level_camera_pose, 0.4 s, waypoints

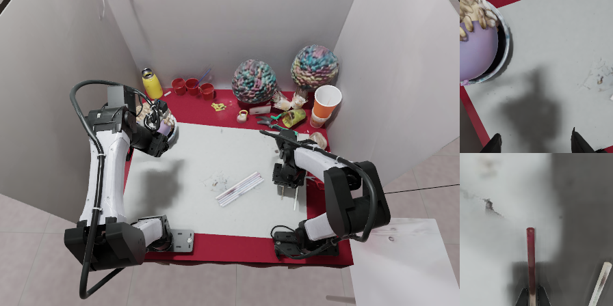R 184 864 327, 0 100 -1, 98 0 -20, 6. L -224 660 378, 17 93 33, 90 -1 -43, 55. Camera 877, -1 89 47, 100 1 0
R546716332500600499598500480006 L444665345517593533590499457055

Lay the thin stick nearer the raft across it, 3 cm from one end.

R546713331500600499598500481000 L444665345517593533590499457056
